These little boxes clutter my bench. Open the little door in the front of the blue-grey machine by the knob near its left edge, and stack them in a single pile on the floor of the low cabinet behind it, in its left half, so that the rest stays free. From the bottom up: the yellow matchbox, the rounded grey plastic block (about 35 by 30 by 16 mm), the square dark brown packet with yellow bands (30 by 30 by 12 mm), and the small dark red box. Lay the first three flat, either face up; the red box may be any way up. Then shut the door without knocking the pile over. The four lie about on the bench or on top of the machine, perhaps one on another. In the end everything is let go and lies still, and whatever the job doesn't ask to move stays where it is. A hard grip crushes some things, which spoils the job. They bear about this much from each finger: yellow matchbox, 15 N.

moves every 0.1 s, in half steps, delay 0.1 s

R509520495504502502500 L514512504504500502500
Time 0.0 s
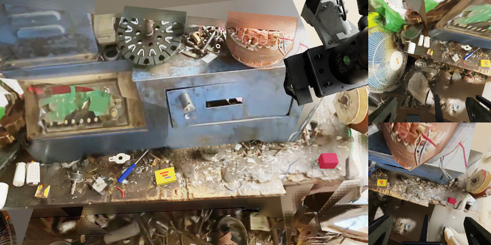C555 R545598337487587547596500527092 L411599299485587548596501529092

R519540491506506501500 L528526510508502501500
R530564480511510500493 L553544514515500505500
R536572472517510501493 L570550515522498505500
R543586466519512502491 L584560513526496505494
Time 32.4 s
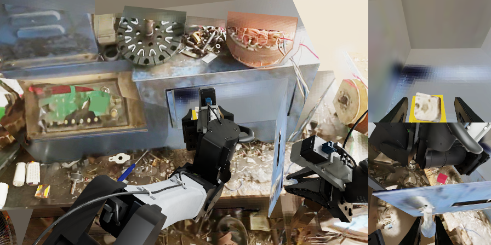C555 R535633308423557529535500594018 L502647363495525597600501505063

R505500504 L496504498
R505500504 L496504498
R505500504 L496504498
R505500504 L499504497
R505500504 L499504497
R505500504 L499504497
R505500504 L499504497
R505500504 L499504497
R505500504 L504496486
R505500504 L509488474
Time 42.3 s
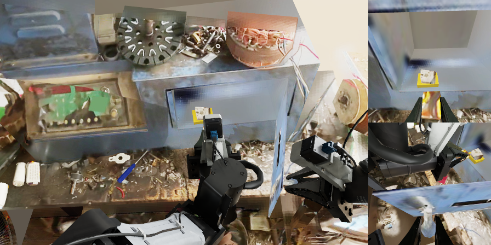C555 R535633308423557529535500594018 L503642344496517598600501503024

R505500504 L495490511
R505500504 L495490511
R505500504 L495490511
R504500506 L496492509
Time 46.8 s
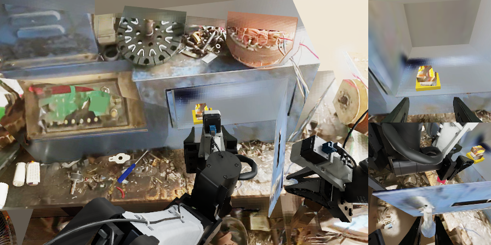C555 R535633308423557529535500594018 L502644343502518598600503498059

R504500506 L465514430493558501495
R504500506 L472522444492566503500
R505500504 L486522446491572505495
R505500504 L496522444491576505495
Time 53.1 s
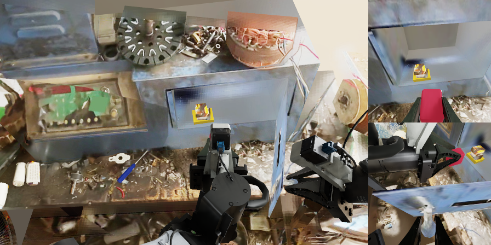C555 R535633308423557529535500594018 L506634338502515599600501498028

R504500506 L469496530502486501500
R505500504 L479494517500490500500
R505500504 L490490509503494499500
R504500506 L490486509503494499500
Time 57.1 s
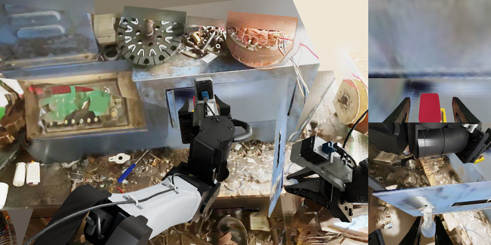C555 R535633308423557529535500594018 L500635361494515599600501506057

R504500506 L501506498
R504500506
R504500506
R504500506
R504500506 L498504499
R505500504 L498504499
R504500506 L498504499
R504500506 L498504499
R504500506 L498504499
R504500506 L498504499
R504500506 L498504499
R505500504 L501498487
R504500506 L502490475
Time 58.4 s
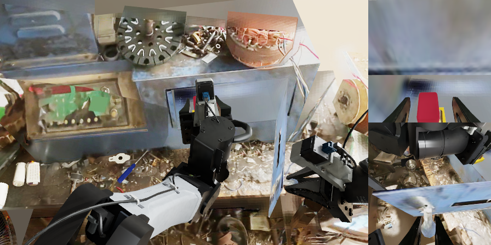C555 R535633308423557529535500594018 L500637361495516599600501505057

R504500506 L504486456
R504500506 L507474440
R504500506 L507458409506500496500
R504500506 L501446387509500493500
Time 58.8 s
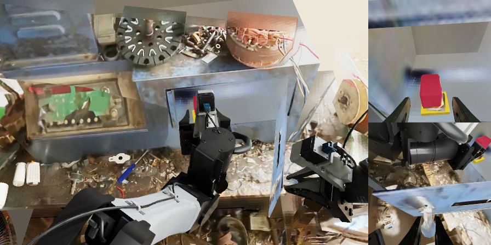C555 R535633308423557529535500594018 L500641353496519598600505503057

R504500506 L462448396505514493500
R504500506 L426456415501524494500
R504500506 L409460443499534493500
R504500506 L415466461498542495500
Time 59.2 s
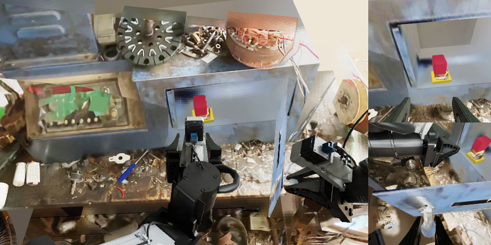C555 R535633308423557529535500594018 L488637338503521598600504496057

R504500506 L434476467495550496500
R504500506 L447484466494554499500
R504500506 L457484464496556500500
R504500506 L462482462496556498500
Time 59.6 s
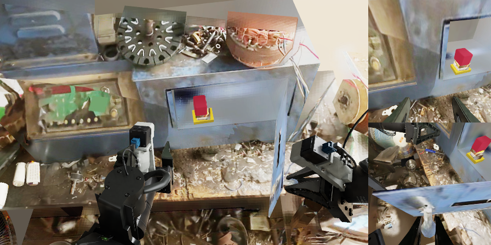C555 R535633308423557529535500594018 L469637334521528594597502477057

R504500506 L465480461498556499500
R504500506 L467480460498558499500
R504500506 L468480458500558500500
R505500504 L469472460503558499500
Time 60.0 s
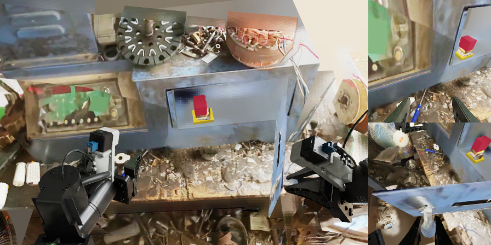C555 R535633308423557529535500594018 L457640330536535586592498462057

R504500506 L482456470512552498500
R504500506 L492440483518546499500
R504500506 L507448490517536501500
R504500506 L513458495514524502500
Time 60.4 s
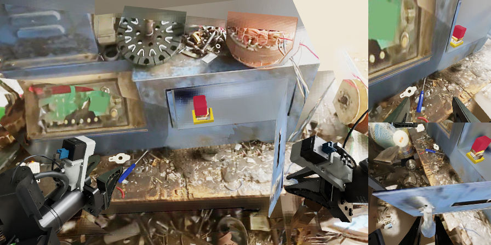C555 R535633308423557529535500594018 L452639326552535578584496446057

R504500506 L515466500513516501500
R504500506 L509468504510510502500
R504500506 L507470505510506502500
R504500506 L503470508508504501500
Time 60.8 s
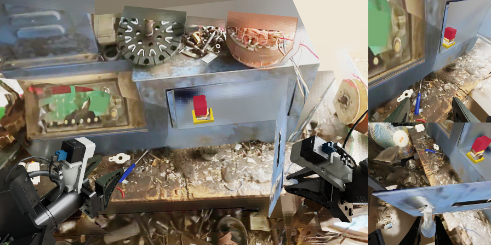C555 R535633308423557529535500594018 L453637325556533576581497441057

R504500506 L502476505506502501500
R504500506 L503482503
R504500506 L502490501
R504500506 L503492499
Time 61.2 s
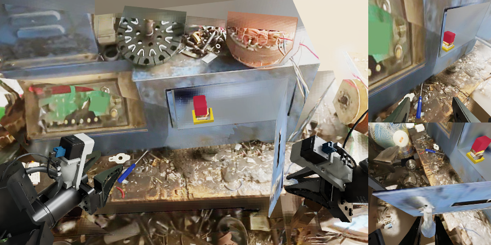C555 R535633308423557529535500594018 L453636326557532576580499440057

R504500506 L503492499
R504500506 L503494499
R504500506
R504500506
R504500506
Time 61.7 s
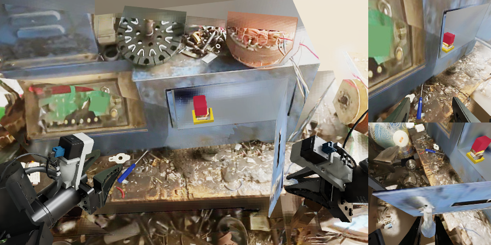C555 R535633308423557529535500594018 L453635326557532576580499440057

R490500509500512500500
R477500512500520500500
R466500513497528501500
R463502514492534508500
R462500516491536511500
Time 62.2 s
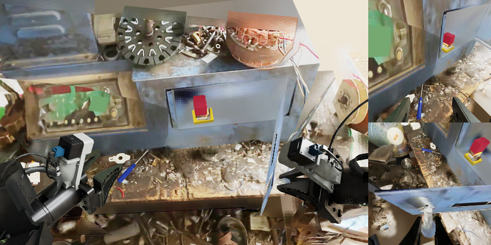C555 R530633309428559536541494591018 L453635326557532576580499440057

R464500517488538512500
R463498519486540511500
R463498521486542511500
R462498523484546511500
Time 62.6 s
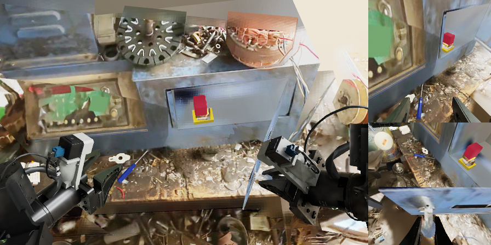C555 R522633312432558546552493585017 L453635326557532576580499440057

R465500524487548510500
R465500531489552510500
R466500533492554509500
R463498540492558509500
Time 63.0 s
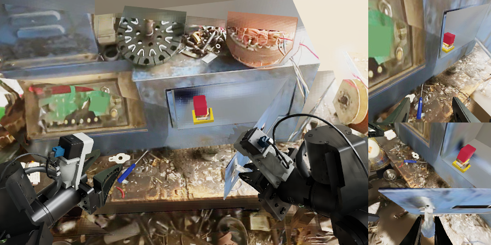C555 R514633316442559557567494574017 L453635326557532576580499441057

R460498546493560510500
R455496559495566511500
R453496569496572509500
R454494580497576507500
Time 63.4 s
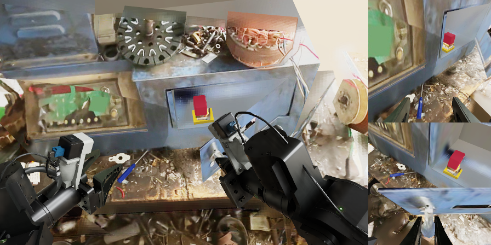C555 R504633326459558570585496553017 L453635326556532576580499441057

R459494585499578508505
R469496587499576506500
R476498585502572505500
R488498569502560505500
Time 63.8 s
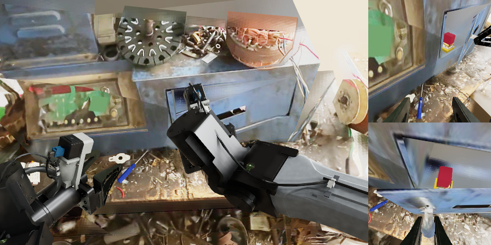C555 R495633343488559579598497517017 L453635326556532576580499441057

R496498550502548505500
R502498531502536505500
R503498523502530505500
R505500509502522505500
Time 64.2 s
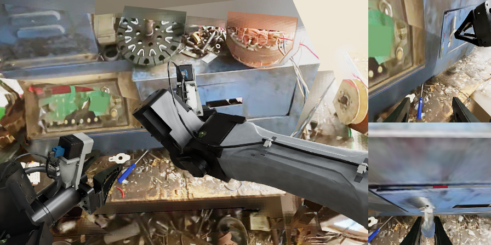C555 R494633351503560580600497499017 L453635326556532576580499441057

R503500503503516503500
R503500503505512504540
R502500505505510504540
R497500501502504505525
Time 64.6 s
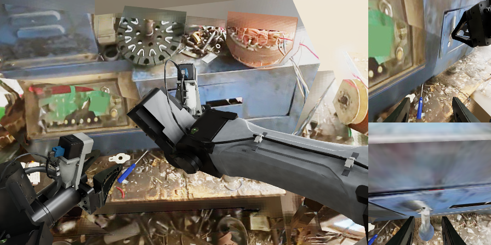C555 R495633352509558581600496492056 L453635326556532576580499441057

R491500496499500506506
R487502494
R489502495
R491502496
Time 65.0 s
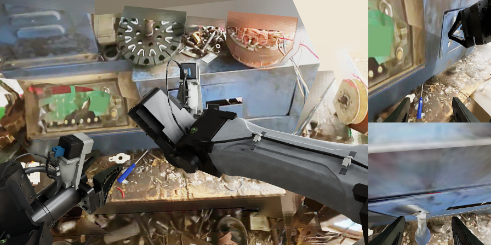C555 R496633352510557581599498490061 L453635326556532576580499441057

R491502496
R493502497
R493502497
R494500498
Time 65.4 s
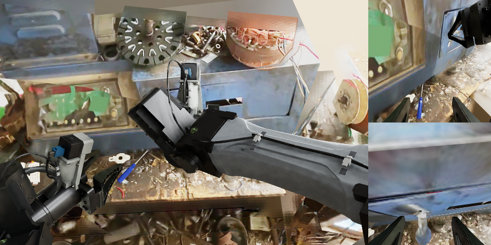C555 R495633352509558581599499490061 L453635326556532576580499441057

R494500498
R496500498
hold
hold
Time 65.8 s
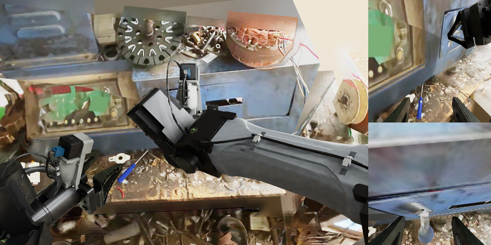C555 R495633352508558581600499491061 L453635326556532576580499441057

hold
R498492490
R498486480
R499476467
R504466460
R510446441505504504500
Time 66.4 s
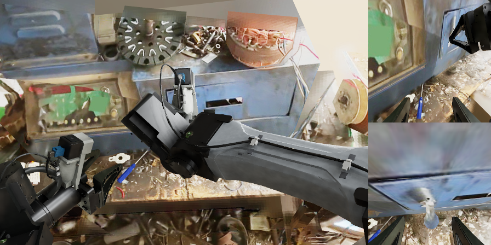C555 R493634347508561579600495494061 L453635326556532576580499441057

R517428425508506508500
R518422423510508511500
R519426432514510513500
R519444452512512512500
